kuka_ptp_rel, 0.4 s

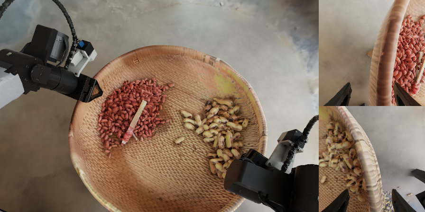R joints 68 70 56 -69 29 102, 153 -215 448, 49 -7 -87, -52 -83 -23, 66. L joints -19 99 79 -47 14 3, 370 210 430, 27 -35 -89, -45 -87 21, 65. Camera 26 2 1054, 42 2 -91, 1 -100 -2

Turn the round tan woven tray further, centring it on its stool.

R: PTP_REL {A1 -17.54, A2 -3.89, A3 -2.14, A4 9.02, A5 -10.18, A6 -27.59}
R: GRIP(66.5)
L: PTP_REL {A1 -2.44, A2 -9.49, A3 -8.13, A4 -0.70, A5 -5.76, A6 -10.68}
L: GRIP(66.6)
